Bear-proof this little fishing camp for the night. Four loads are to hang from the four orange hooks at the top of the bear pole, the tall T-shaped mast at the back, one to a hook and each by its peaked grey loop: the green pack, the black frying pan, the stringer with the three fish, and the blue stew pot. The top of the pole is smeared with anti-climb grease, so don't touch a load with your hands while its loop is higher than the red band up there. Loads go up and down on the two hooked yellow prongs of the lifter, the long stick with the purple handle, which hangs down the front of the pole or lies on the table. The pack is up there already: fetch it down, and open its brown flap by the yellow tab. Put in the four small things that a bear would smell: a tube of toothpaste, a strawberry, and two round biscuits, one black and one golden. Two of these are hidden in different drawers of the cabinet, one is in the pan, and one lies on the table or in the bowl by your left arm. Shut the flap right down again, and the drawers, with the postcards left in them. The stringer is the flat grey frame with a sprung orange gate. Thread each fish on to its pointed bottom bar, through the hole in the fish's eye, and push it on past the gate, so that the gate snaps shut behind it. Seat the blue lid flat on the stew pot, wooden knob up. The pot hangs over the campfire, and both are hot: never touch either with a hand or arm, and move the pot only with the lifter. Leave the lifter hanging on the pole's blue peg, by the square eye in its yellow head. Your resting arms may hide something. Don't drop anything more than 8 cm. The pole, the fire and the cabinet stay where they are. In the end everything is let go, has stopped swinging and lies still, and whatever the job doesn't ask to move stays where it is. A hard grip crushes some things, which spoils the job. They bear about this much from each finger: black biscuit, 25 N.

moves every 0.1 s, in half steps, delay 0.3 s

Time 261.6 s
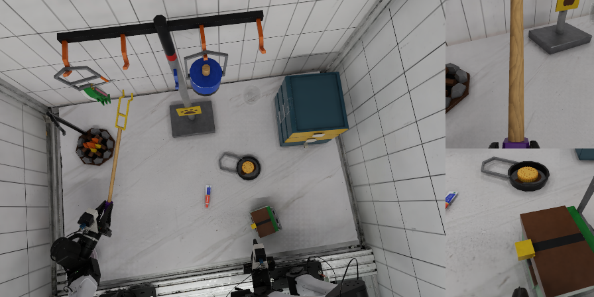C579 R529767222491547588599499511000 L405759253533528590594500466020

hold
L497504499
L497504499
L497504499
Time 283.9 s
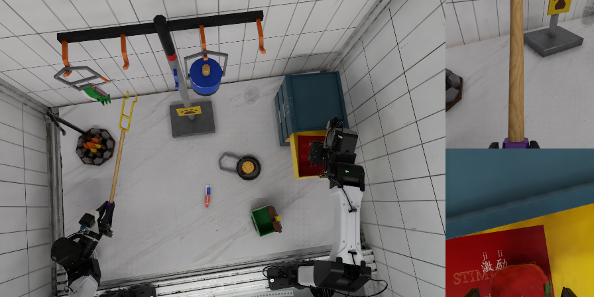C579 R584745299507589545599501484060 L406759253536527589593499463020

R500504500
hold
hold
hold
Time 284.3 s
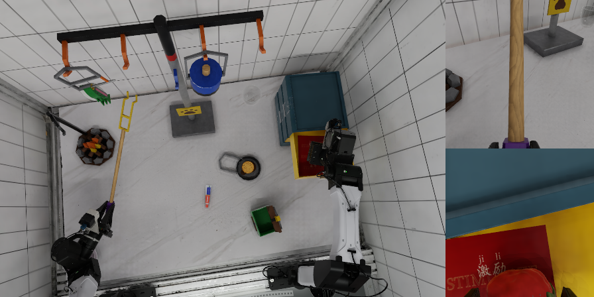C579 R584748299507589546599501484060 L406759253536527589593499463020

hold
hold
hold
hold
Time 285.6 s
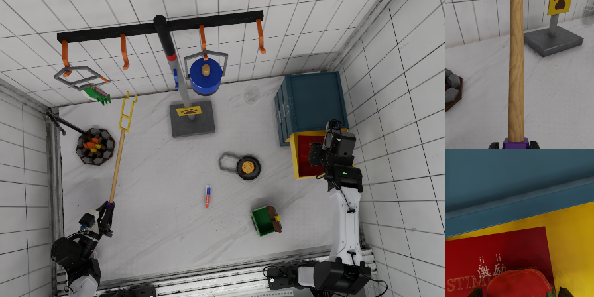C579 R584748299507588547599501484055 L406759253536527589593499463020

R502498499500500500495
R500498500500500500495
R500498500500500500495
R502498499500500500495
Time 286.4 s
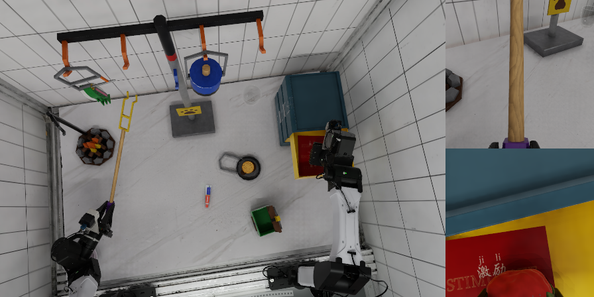C579 R584748299507588547599501484042 L406759253536527589593499463020

hold
hold
R500466500
R500434500
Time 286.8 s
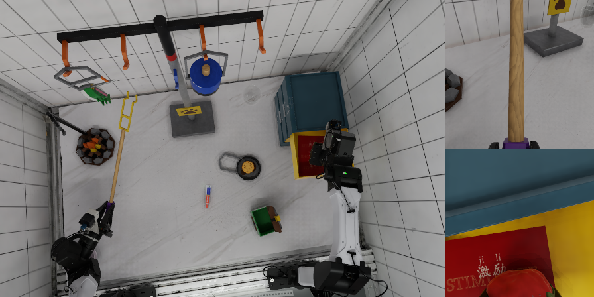C579 R584748299507588547599501484040 L406759253536527589593499463020

R501396502506500498500
R500386500508500499500
R495402489504498498500
R490412482499496498500
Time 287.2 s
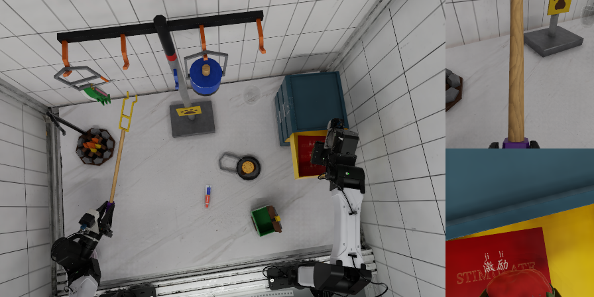C579 R584740300507587550599501484041 L406759253536527589593499463020

R450460469489476496500
R413508459478456494500
R379554447467438490500
R368560437467428488500
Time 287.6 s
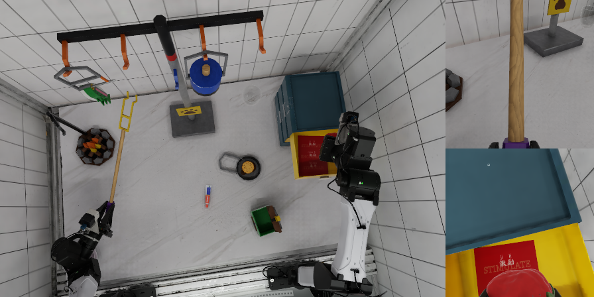C579 R584718300508581559599501485041 L406759253536527589593499463020

R373552426470422487500
R377544420475420487500
R382546413478418485500
R384552408480416485500
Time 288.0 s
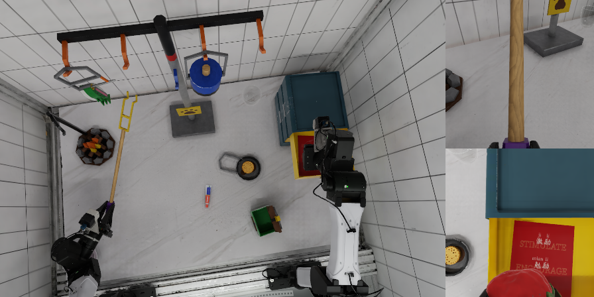C579 R567722293497587549599496513041 L406759253536527589593499463020

R394558404481414482500
R400562404483412481500
R411572403486412478500
R419580402489414474500
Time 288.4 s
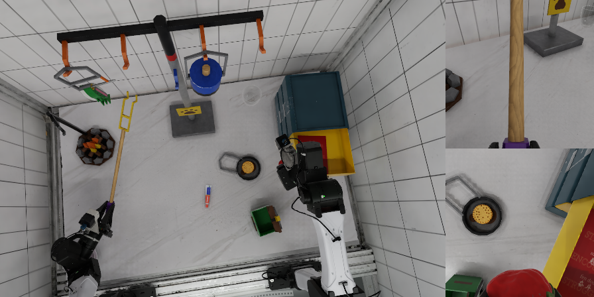C579 R548727280486592538585492551041 L406759253536527589593499463020

R435592404490418467500
R448596414494422461500
R472600419494426450500
R489602420495428443500
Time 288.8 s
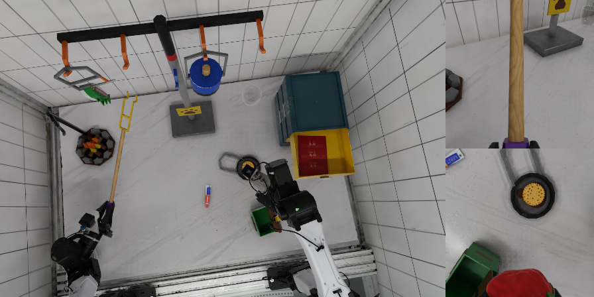C579 R533738264483596523554490583041 L406759253536527589593499463020

R514592426494432440500
R530580433493436438500
R541558450491444443500
R546546456490450446500
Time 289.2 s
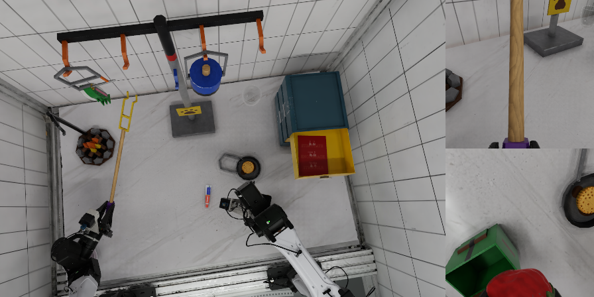C579 R527753248498599514515487598041 L406759253536527589593499463020

R554540459483454446500
R560540457480456443500
R552532465480468454500
R541522474484480468500
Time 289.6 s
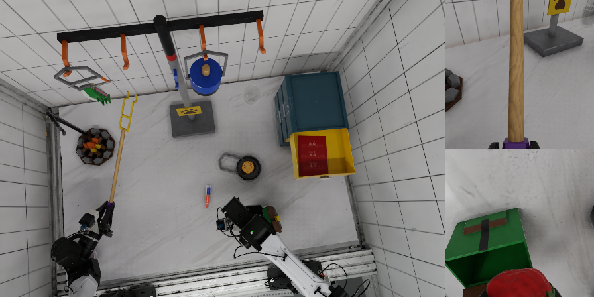C579 R529760241515598515485487598041 L406759253536527589593499463020

R531514482488488477500
R526514484489492481500
R525514483488492481500
R524514481488494481500
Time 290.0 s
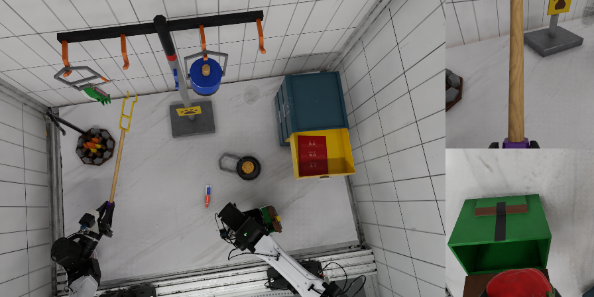C579 R533763238527595515471493596041 L406759253536527589593499463020

R521512482489494485500
R514508487491496489500
R508502492496498495500
hold
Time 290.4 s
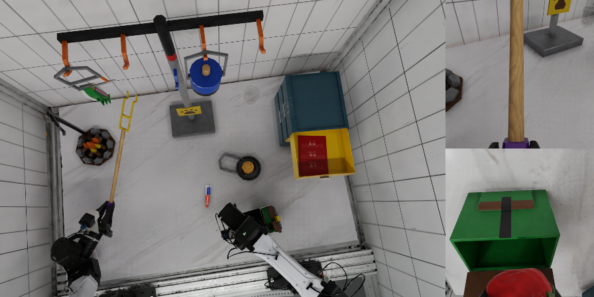C579 R535764237531594513469497595041 L406759253536527589593499463020

hold
hold
hold
R504520509
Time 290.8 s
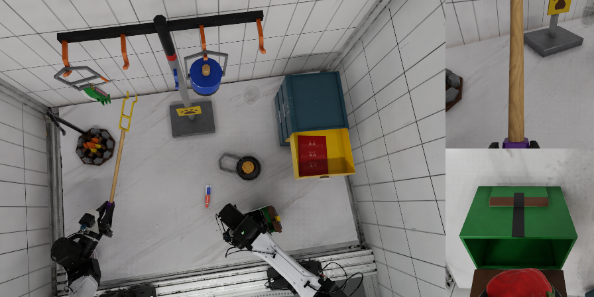C579 R536764236534593511467501595041 L406759253536527589593499463020

R509538516
R508538518
R501538522
R494536522506502504500
R495536519504502505500
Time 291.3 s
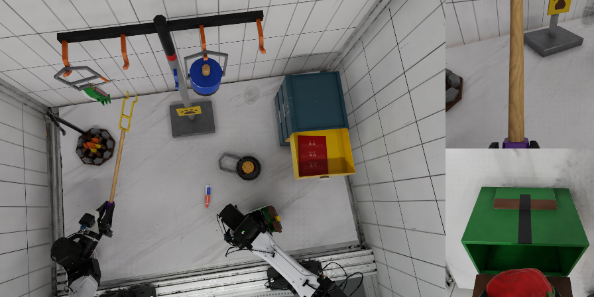C579 R538767235536593510467503594041 L406759253536527589593499463020

R495528518504504505500
R495522518505504507500
R494520516507502506500
R497524514504502505500
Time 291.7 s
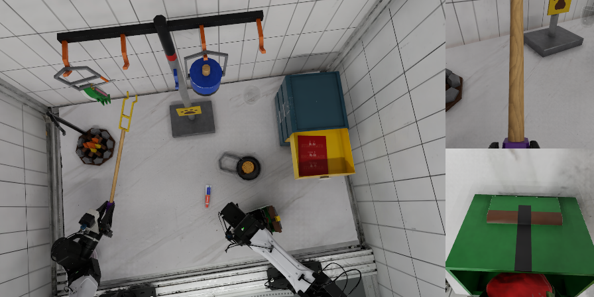C579 R539772236537593509466504594041 L406759253536527589593499463020

R497524514504502505500
R496524515504502505500
R496522515504504505500
R495514513504504505500
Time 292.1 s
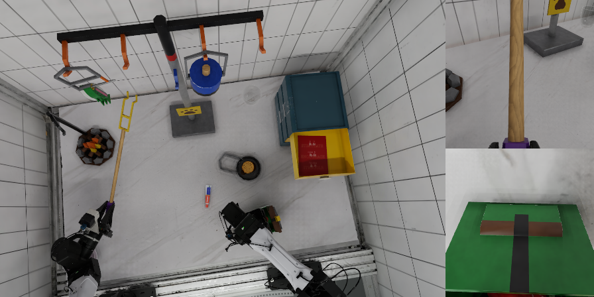C579 R539775237536593510466503594041 L406759253536527589593499463020

R495510513504504505500
R497506512504504505500
R498506510
R498504510
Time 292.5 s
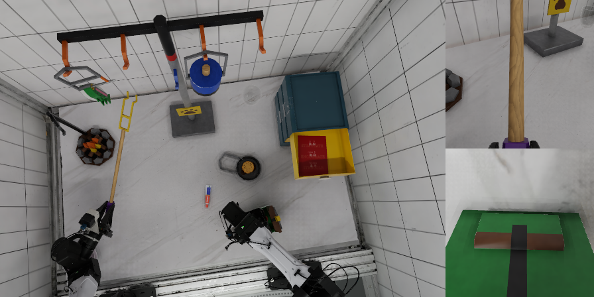C579 R539778237536593510466503594041 L406759253536527589593499463020

R498504510
R497504508
R498502505
hold
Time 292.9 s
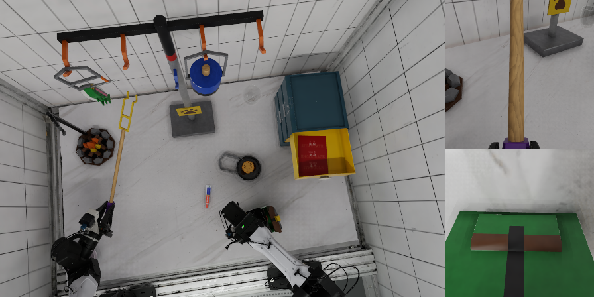C579 R539778237535593511467502594041 L406759253536527589593499463020

hold
hold
hold
hold
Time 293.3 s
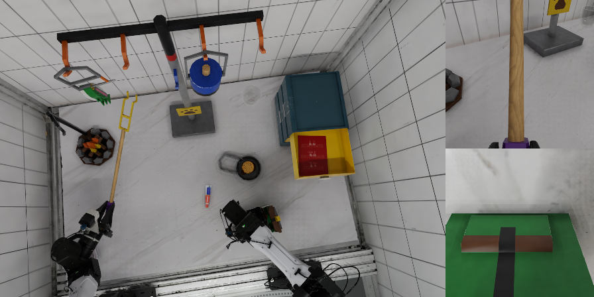C579 R538778238534593512468500595041 L406759253536527589593499463020

R500500496
R502500495499500498514
R501500493499500498509
R500500496
R500500496
R501500497
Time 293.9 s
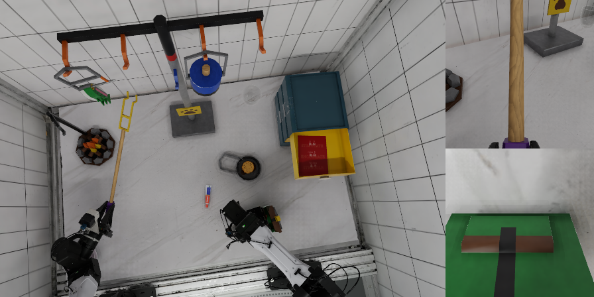C579 R539778238534593511468500595049 L406759253536527589593499463020

R503500497
R500476496
R498454496
R489428494
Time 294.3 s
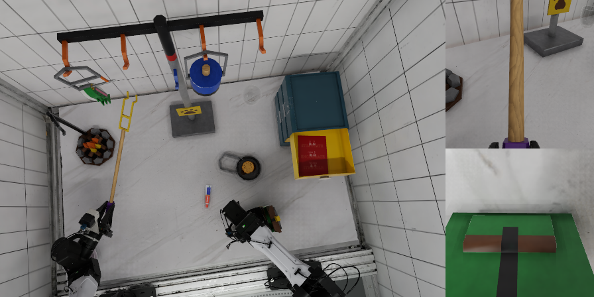C579 R539778238534593511468500595050 L406759253536527589593499463020

R477406497
R482424493
R495450489
R505474487
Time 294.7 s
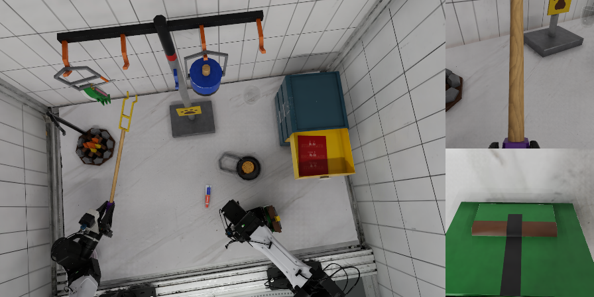C579 R538774238536593510468502595050 L406759253536527589593499463020

R503482492
R498484496
R495484498
R494484501
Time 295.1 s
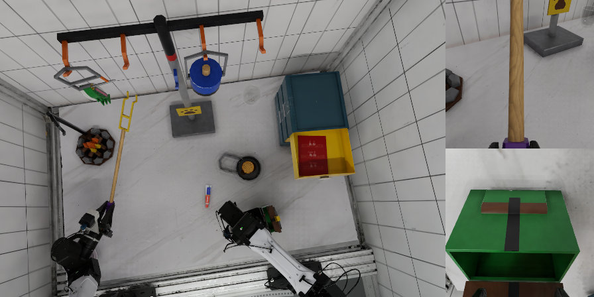C579 R537768237536593510469502595050 L406759253536527589593499463020

R494488501
R494492502
hold
hold
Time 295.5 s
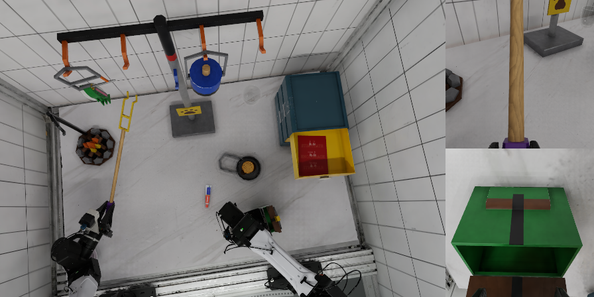C579 R537766237536593511468501595050 L406759253536527589593499463020

hold
hold
hold
R491468504504512514494
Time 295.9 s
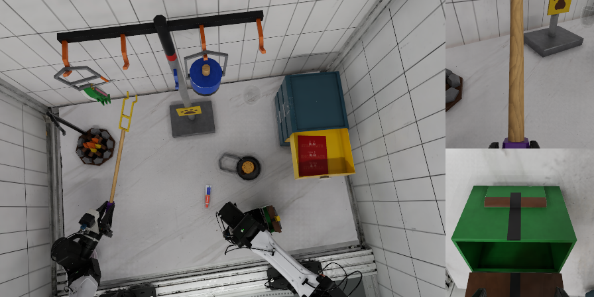C579 R537766237535593511468501595050 L406759253536527589593499463020

R482434508508526525494
R493412518511548541487
R514410522510566548490
R549424529505580546483
R564434531502586540488
R576442539501588532483
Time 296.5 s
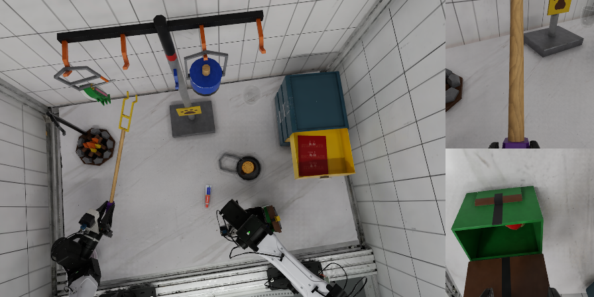C579 R534756240523597513482491598037 L406759253536527589593499463020

R582446543503590527489
R587452545503592523489
R587458545504592520494
R586468548503594516491
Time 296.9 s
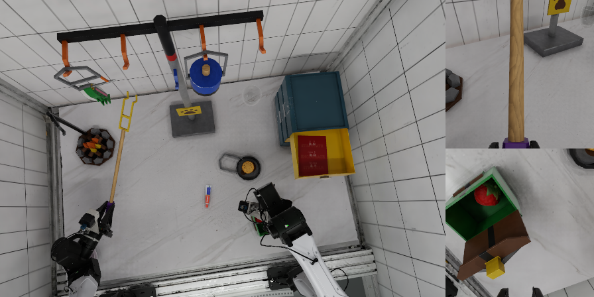C579 R546743247508599511530487595016 L406759253536527589593499463020

R583478551503594516495
R580488555502596519500
R579492557502596521500
R570508557503588523500
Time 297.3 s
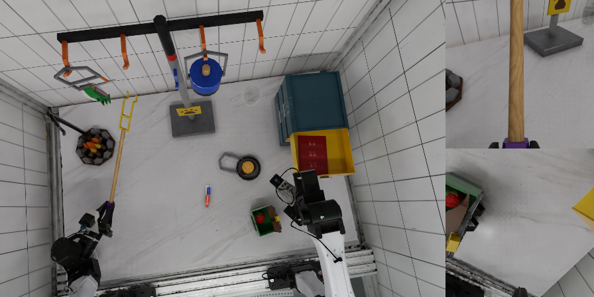C579 R561735254505599512572488568000 L406759253536527589593499463020

R560524555503580523500
R534542549505554517500
R514550553512532512500
R501542569524516509500
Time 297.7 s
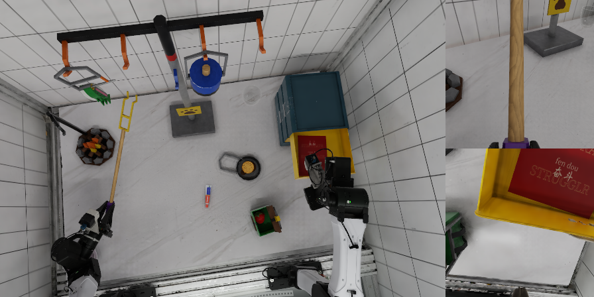C579 R574733262502599511596495527000 L406759253536527589593499463020

R498530586534508507500
R496512608549504507500
R496504622559504505500
R493500625563502505500
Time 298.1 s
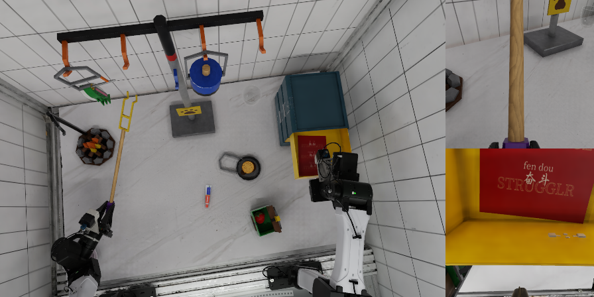C579 R577739266499599513600500510000 L406759253536527589593499463020

R493490631570502505500
R492482638574500505500
R493478640577500506500
R494472642579500505500
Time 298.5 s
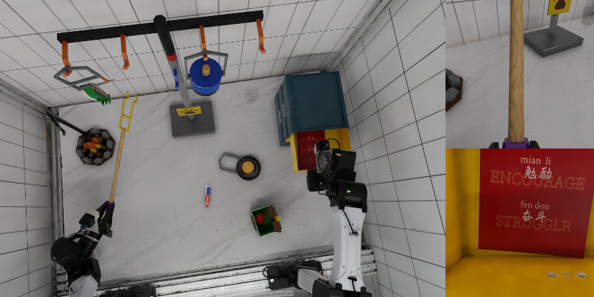C579 R576742278497595532600501508000 L406759253536527589593499463020

R494466642579500505500
R493458631567500504500
R494456618554500503500
R497464590538500501500
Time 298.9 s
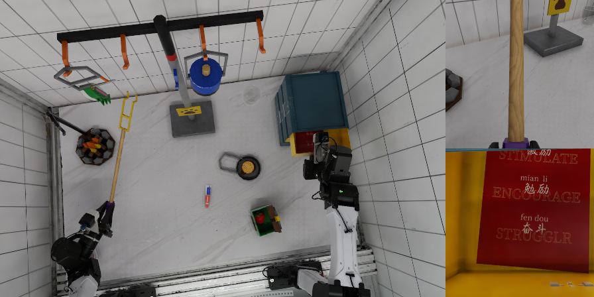C579 R575745293495583555600502507000 L406759253536527589593499463020

R499474564527500502500
R500472546522500499500
R501472539520498500500
R501472537520498500500
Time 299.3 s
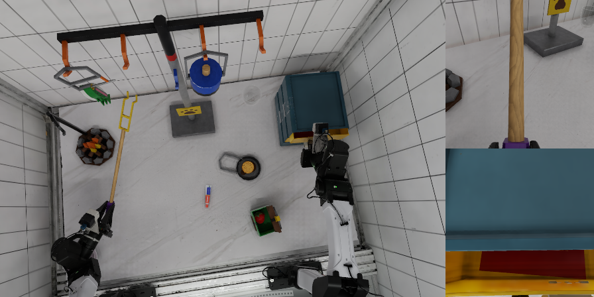C579 R574744304494573568600502507000 L406759253536527589593499463020

R502474536520498500500
R503478532517500499500
R504480524514500498500
R503484518511500500500
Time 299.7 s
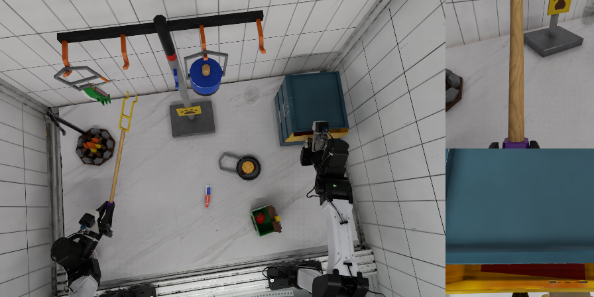C579 R573743306493571570600502508000 L406759253536527589593499463020

R503488512506500499500
R502494506
hold
hold
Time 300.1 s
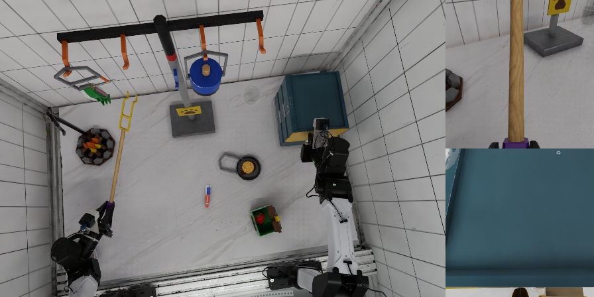C579 R573741309493567574600501508000 L406759253536527589593499463020

R504478470500500500514
R504456439502500499505
R502484419504496500510
R503522401504494500506
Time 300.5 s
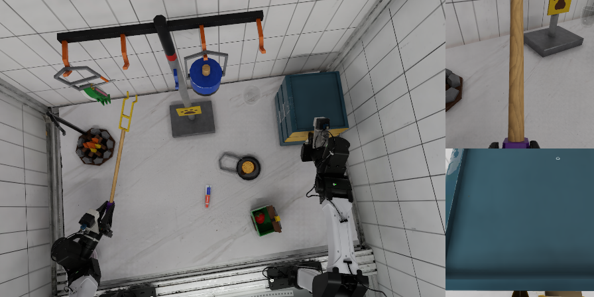C579 R573741309493566575600501508001 L406759253536527589593499463020

R525580411501504513519
R548606434501512523513
R564598455511516530523
R566576465525514533517
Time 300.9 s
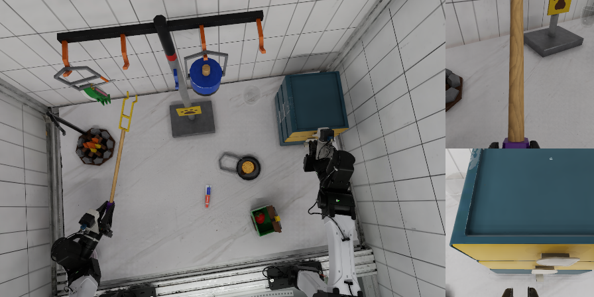C579 R574737299492562578600502509015 L406759253536527589593499463020

R531538491542498512523
R497514512553482492515
R473494538555482476508
R470486548552490469500
